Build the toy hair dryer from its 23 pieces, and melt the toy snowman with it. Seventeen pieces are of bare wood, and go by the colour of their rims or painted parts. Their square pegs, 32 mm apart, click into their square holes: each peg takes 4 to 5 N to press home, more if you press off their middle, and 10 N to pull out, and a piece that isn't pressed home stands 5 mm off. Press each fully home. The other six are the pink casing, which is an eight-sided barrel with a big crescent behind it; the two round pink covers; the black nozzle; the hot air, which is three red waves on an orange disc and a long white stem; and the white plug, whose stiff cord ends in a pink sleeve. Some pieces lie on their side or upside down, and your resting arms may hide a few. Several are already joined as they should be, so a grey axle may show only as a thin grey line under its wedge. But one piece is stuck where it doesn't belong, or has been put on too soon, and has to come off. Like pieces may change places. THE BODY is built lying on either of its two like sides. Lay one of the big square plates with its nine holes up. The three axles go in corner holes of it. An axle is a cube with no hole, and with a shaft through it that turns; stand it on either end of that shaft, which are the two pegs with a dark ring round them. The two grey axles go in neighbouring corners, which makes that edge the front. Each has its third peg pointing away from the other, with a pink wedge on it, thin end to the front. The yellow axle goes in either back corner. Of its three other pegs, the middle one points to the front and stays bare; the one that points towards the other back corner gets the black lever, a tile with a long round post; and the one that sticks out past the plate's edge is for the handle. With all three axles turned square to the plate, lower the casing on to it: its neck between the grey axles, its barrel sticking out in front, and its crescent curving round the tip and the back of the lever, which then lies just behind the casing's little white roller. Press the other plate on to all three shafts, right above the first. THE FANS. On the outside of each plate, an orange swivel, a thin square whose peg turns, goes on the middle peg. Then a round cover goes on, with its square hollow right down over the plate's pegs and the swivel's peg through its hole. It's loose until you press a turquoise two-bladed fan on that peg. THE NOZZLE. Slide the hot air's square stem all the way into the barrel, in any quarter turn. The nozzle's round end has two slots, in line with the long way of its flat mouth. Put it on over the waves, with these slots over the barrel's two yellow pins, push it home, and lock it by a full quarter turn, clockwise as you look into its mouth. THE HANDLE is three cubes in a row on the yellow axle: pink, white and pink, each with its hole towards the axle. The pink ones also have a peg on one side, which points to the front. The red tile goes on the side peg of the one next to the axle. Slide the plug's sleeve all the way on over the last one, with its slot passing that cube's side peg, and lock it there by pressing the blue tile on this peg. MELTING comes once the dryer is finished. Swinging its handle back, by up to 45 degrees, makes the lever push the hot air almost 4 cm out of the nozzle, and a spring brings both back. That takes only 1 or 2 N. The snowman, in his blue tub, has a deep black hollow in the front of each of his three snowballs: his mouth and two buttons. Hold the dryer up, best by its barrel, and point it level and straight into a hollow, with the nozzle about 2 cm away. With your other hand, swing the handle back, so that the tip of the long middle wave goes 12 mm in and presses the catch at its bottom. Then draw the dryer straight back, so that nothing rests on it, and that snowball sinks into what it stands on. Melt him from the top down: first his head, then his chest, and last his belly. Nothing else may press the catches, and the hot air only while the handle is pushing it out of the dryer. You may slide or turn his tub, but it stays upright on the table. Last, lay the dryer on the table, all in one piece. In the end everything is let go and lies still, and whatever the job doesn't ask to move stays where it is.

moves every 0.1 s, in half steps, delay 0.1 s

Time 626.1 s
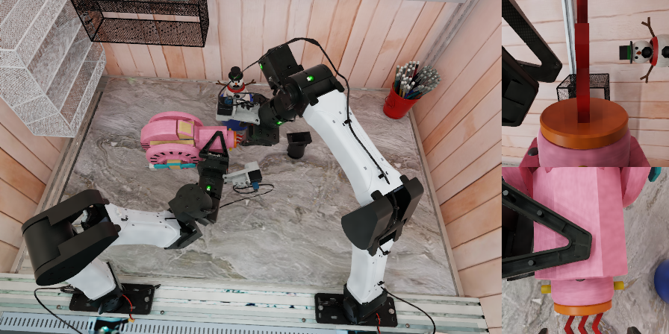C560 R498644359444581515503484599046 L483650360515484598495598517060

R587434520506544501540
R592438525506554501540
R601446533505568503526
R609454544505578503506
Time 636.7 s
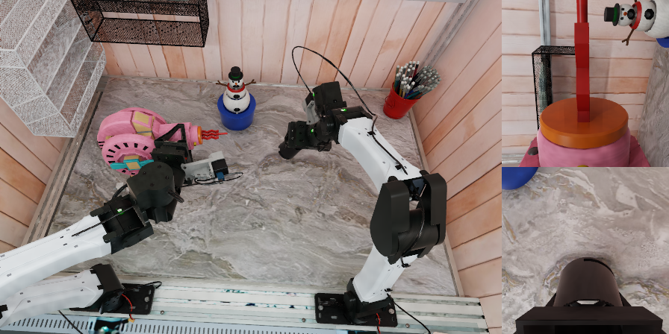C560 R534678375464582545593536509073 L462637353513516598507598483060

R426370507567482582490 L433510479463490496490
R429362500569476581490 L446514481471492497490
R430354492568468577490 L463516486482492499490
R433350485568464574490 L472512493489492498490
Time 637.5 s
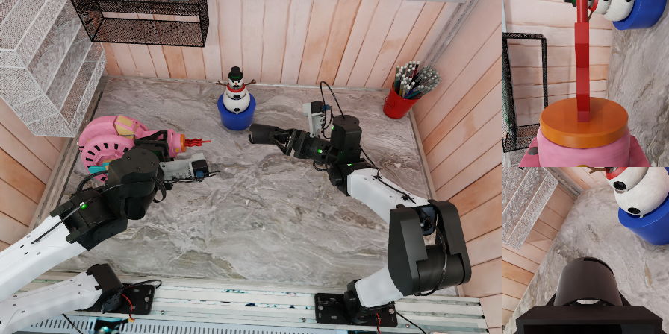C560 R519663370419523554551572546073 L455641349514535593506593464060

R446376446561442538490 L478480504505486495490
R447386438560440532490 L476480504507486495490
R450388434561438522490 L476478504507486495490
R450388432564438517490 L477478506507486495490
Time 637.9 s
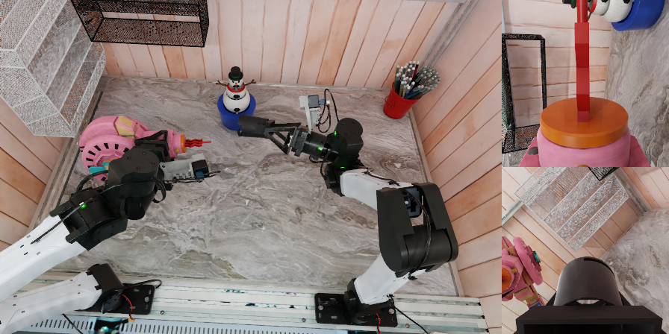C560 R512651366405494532520566573073 L455641349514536592506593463060

R449388430565440509490 L477478506507486495490
R455400429562444504490 L477478506507486495490
R465422437550456497490 L476478504507486495490
R475444448538468495490 L476478504507486495490
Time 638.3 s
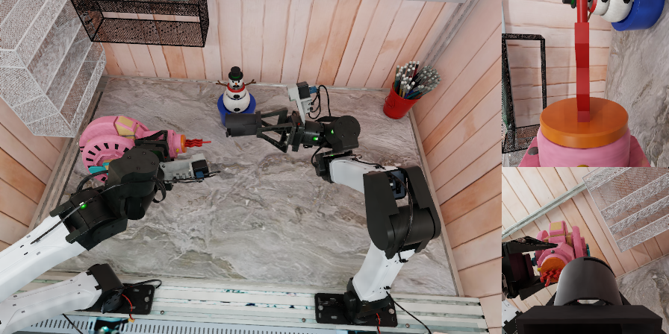C560 R505640361401485506499546589073 L455641349514536592506593463060

R485466462524480496490 L476478504507486495490
R492476475514488498490 L478478504507486495490
R495478485508492501490 L478478504507486495490
R494480489506496501490 L480480503506488497490
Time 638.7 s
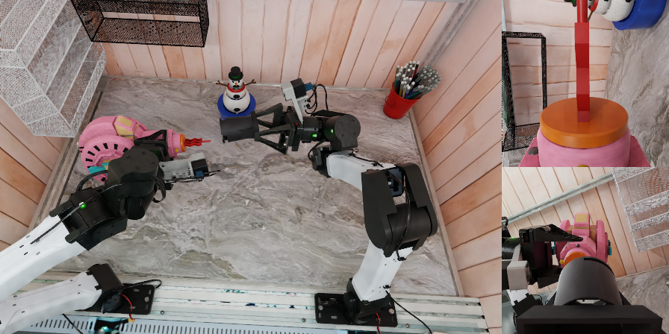C560 R504637357401487495491537592073 L455640349513535593507593464060

R494478491506496501490 L482484503506490497490
R495480493506496501490 L482486503506490497490
R495480493 L482490503504490497490
R495478493 L484490503504490499490
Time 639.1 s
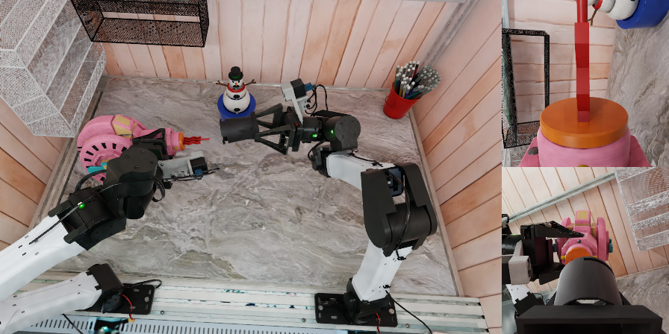C560 R504637356401487494490536593073 L454639349513535593508593464060

R495478493 L484490503504492499490
R495478493 L484490503504492499490
R495478495 L484490503504492499490
R495478495 L486490502504492499490
R495482495 L486490502504492499490
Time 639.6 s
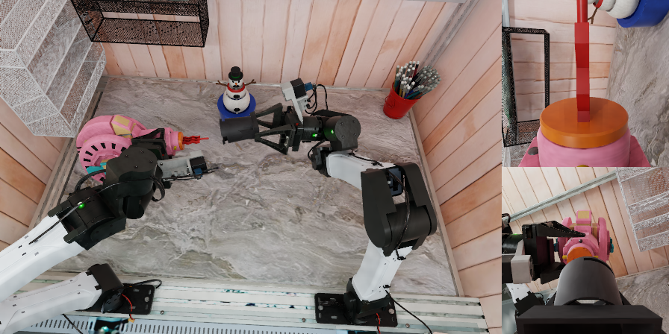C560 R503636356401487494490535593073 L454639350512535593508593464060

R495486495 L486490502504492499490
R495486495 L486490502504492499490
R495488495 L486490502504492499490
R495488495 L486490502504492499490
R495486495 L488490502504492499490
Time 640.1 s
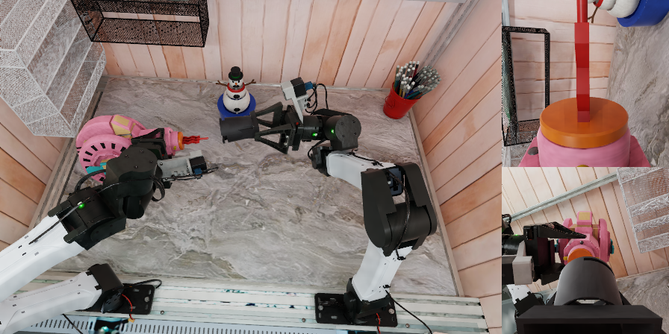C560 R503636356401487494490535593073 L453639350511534593508593465060

R495486495 L490492502504494497490
R495488495 L494494501
R495488495 L496496501
R495488495
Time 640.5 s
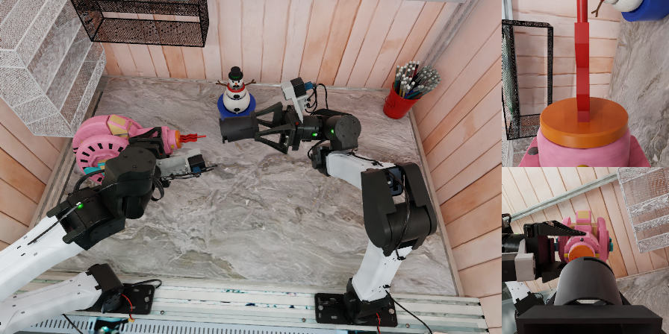C560 R503636356401487494490535593073 L452638350509533594509594466060

R495488495
R495488495
R472490491
R451496488500500502490 L500500500500500500490
R458496491
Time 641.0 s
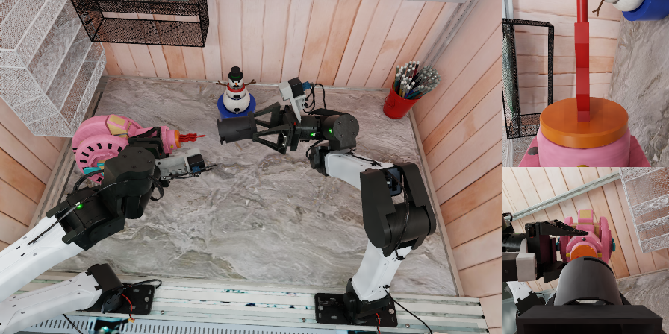C560 R500636355401488491487536592073 L452638350509533594510594466060

R479490498501506504490
R501484506503510504490
R507480505505510503490
R509480503505508503490
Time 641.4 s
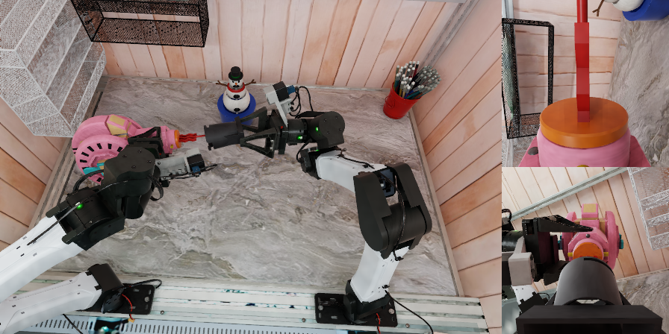C560 R495638354401488489486537592073 L452638350509533594510594466060

R508480501505508503490
R508482501505506503490
R508482501505506503490
R508482501505506503490
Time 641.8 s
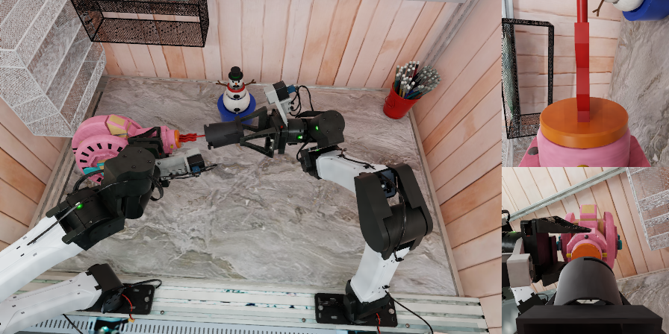C560 R495637354401488490486537592073 L452638350509533594510594466060

R508482501505506503490
R508482501505506503490
R508482501505506503490
R508482501505506503490
R508484499505506503490
R508490501505504503490
R507498503
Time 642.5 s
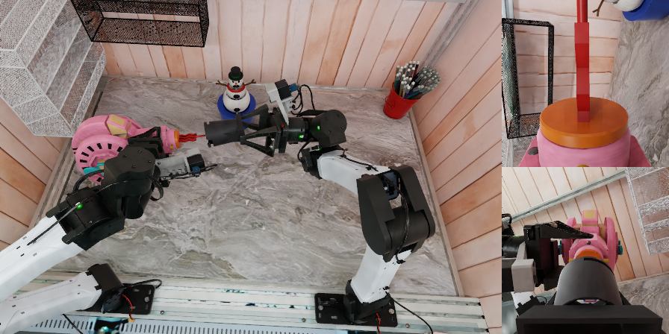C560 R496634354401486491487535593073 L452638350509533594510594466060

R505504503
R503506504
R503506504
R503506504
R503508504
R503508504
R503508504
R503508504
R503508504
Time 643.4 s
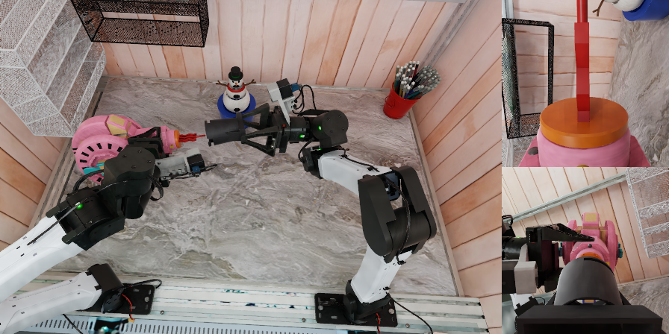C560 R496634354401486491487533593073 L452638350509533594510594466060

R503508504
R501508504
R498508502
R498506502
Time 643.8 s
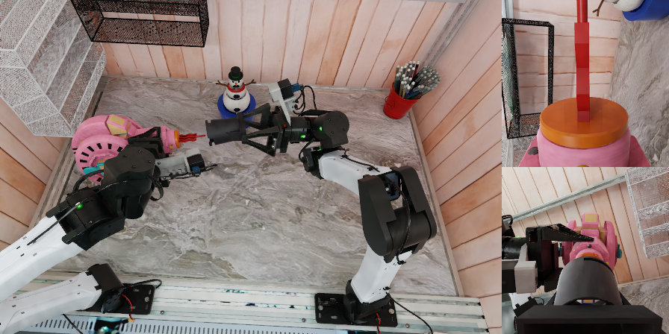C560 R496634354401486492488533594073 L452638350509533594510594466060

R498508502
R482508499496502499490
R465510496
R450510492497504496490
R441504486
R440500484501504496490
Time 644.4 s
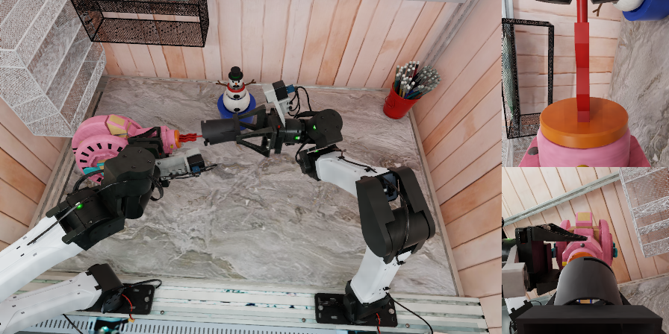C560 R492636354401486494490536593073 L452638350509533594510594466060

R445498487503504495490
R462494492504504497490
R479490496506502497490
R491484495508502499490
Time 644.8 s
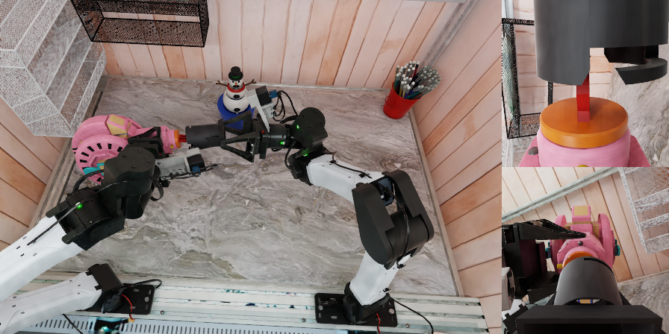C560 R485638353401489496492538592073 L452638350509533594510594466060

R493482495508500501490
R493482497506500501490
R493482495
R493482495
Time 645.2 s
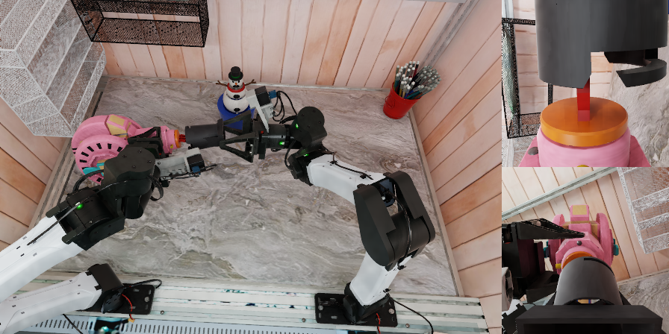C560 R485638353401489497493537593073 L452638350509533594510594466060

R493482495
R493482495
R493482495
R493484495
R495486495
R499488492
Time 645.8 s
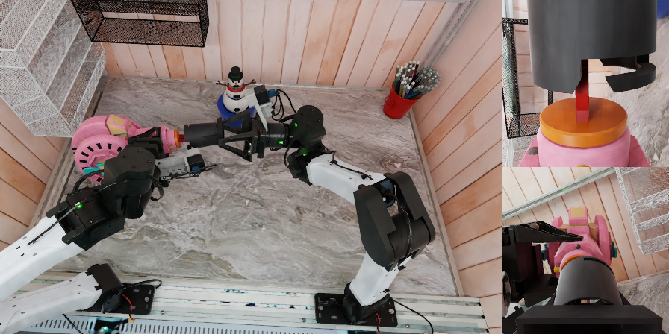C560 R484637353401489498494537593073 L452638350509533594510594466060

R499490494
R499490492
R499490492
R499490494
R499490492
R499490492
R499490492
R499490494
R499490494
R500484488507494503490
R501478482509490503490
R501478482509490503490
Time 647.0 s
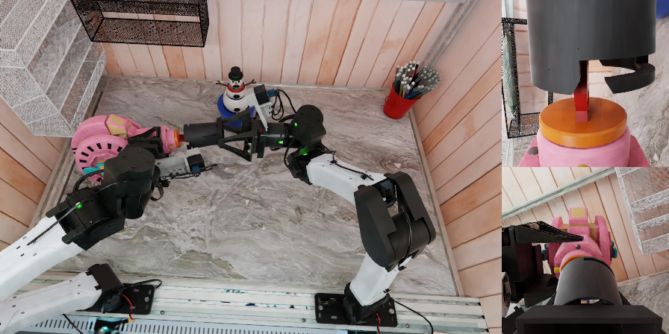C560 R484637353401489497494537593073 L452638350509533594510594466060

R501478482509492503490
R502486487504494501490
R501494492502496502490
R501498494
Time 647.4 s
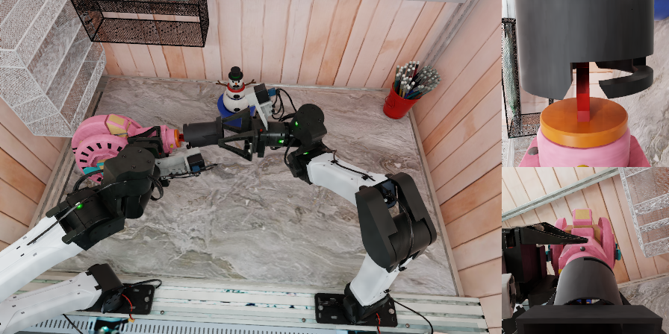C560 R484636352401489496493535593073 L452638350509533594510594467060

R501500494
R501500494
R501500494
R501500494
R499502494
R499502494
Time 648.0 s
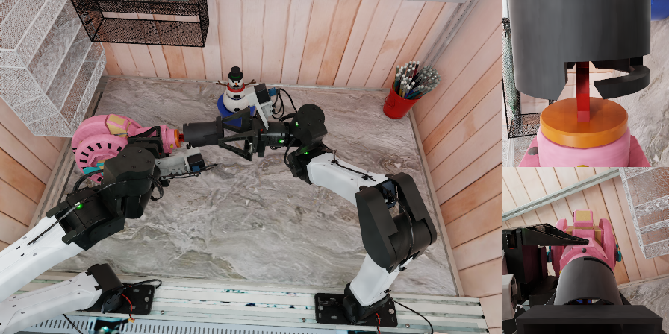C560 R484635352401488496492534594073 L452638350509533594510594467060

R499504494
R499506496
R499506496
R499506496
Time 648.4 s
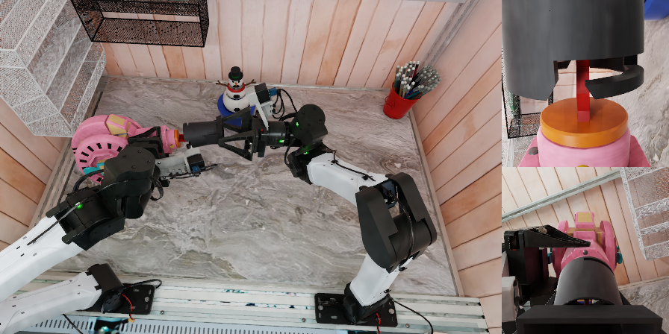C560 R484635352401488496492534594073 L452638350509533594510594466060

R499506496
R499506496
R499506496
R500506498
R500506500
R498506500
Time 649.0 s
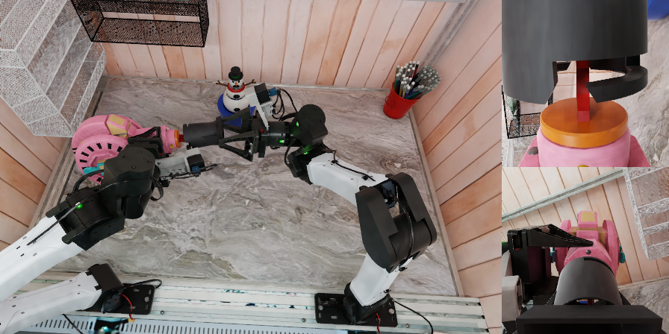C560 R484635351401488495491534594073 L452638350509533594510594466060

R498506500
R498506502
R503510504
R505514507496502499490
R505514507
R503516508
R503512506
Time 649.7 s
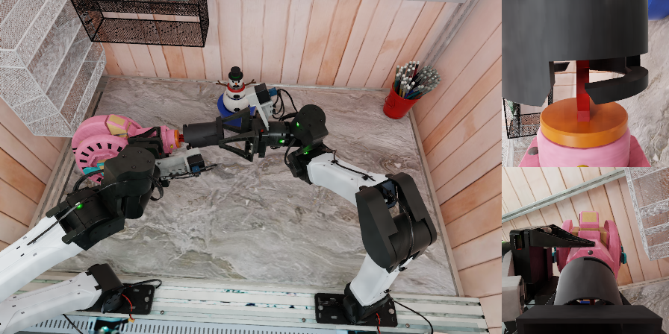C560 R484635351401488494490534594073 L452638350509533594510594466060

R503508506498502498490
R503508506
R503508506
R501508506
R501508506
R501508504
R501508504
R501508506
R501508506
R501508506
R501508504
R501508504
R501508504
R501506504
R494506503
R486508500500500498490
R486506502
R491504506
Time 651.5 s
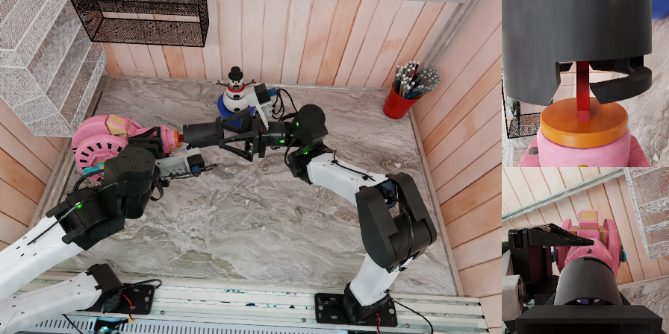C560 R484635351401489494491535593073 L452638350509533594510594466060

R493502505
R493502507
R495504507
R495502507
R495502507
R495502507
R495502507
R495502507
R495504505
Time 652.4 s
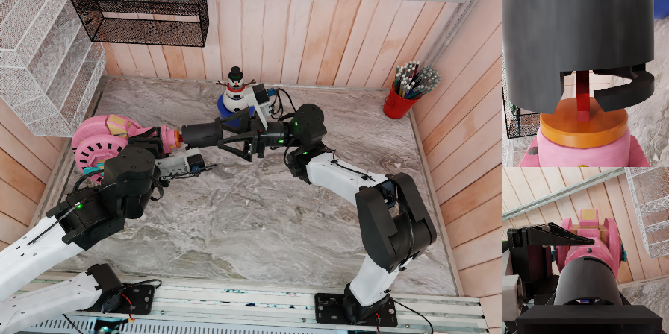C560 R484635351401489494491534593073 L452638350509533594510594466060

R495506505
R497506505
R497506505
R497506505
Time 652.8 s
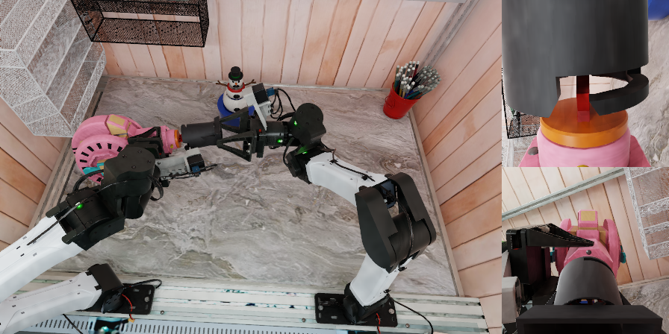C560 R483635352401489495491534594073 L452638350509533594510594466060

R499506504
R498504502
R498504502
R498504502
R498504502
R498504502
R498504502
R498504502
R498504502
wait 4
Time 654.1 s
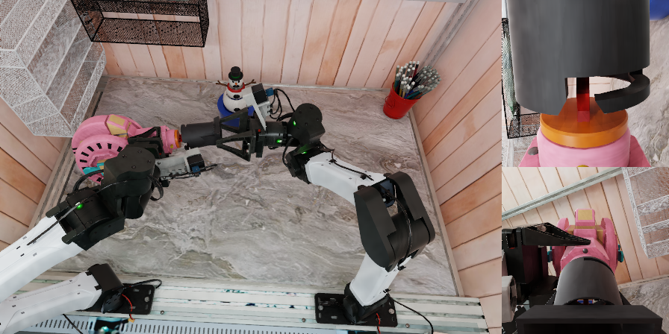C560 R483636352401489495491534594073 L452638350509533594510594466060

hold
R489500496
R477502494
R470502493
R469504497
R472504501
R472504501
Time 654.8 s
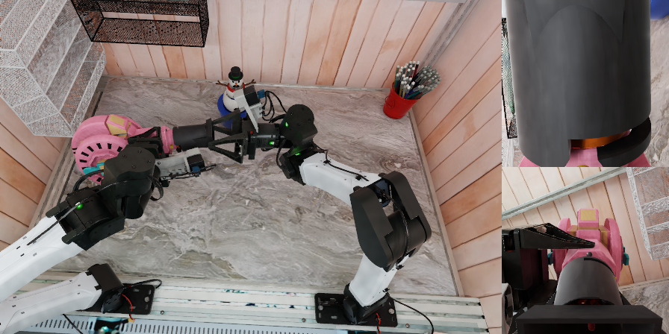C560 R478636351401489495491534594073 L452638350509533594510594466060

R471504497
R471504497
R481502497
R487504498
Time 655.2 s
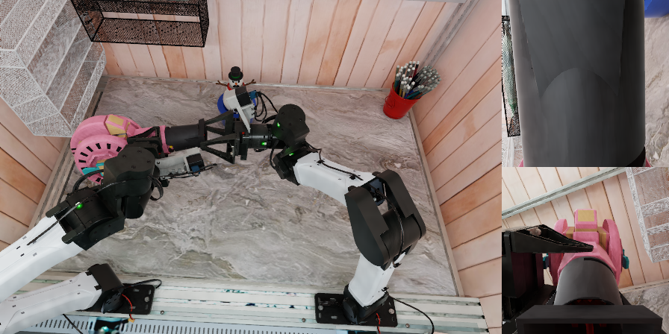C560 R474636351401489495492533594073 L451638350507533594510594467060

R489504496 L508500499
R491504495 L508500499
R491504495 L506500499
R491504495 L506500499
R491504495 L506500499
R491504495 L506500499
R491504495 L506500499
R493504495 L508500499
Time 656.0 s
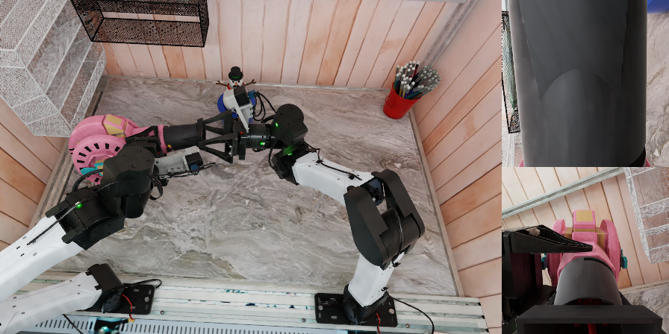C560 R474636351401489496492533594073 L450638350506533594510594467060

R495504495 L510500498
R495502495 L510500498
R497502494 L510500498
R497502494 L508500499
R497502494 L508500499
R497502494 L508498499
R497502494 L508498499
R497502494 L508500499
R497502496 L508498499
R497502496 L510498498
R497502496 L510498498
R499502496 L510498500
R499502496 L510498500
R499502496 L510498500
R499502496 L510498500
R499502496 L510498500
L510498500
L510498500
R493502495 L514498500500506498490
R488504492 L518498499499508496490
R486506488498496498490 L526496498501512494490
R483508485498494498490 L534494498501516492490
R483508485491494497490 L534494498501516492490
R483508485485494496490 L534494498501516492490
R483508485473496495490 L532494498501516492490
R485508484460496493490 L532494498501514492490
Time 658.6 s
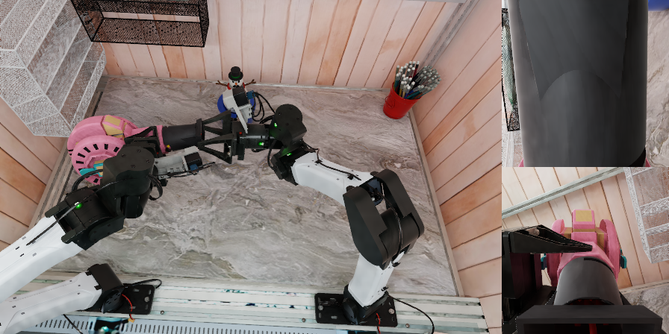C560 R473636351401489496492535593073 L450638350505533594510594466060

R486506488444498491490 L530494499501514492490
R490504490431500490490 L526494500501512494490
R492502491415504488490 L522494500501510494490
R495498493396506486490 L520492501501508496490
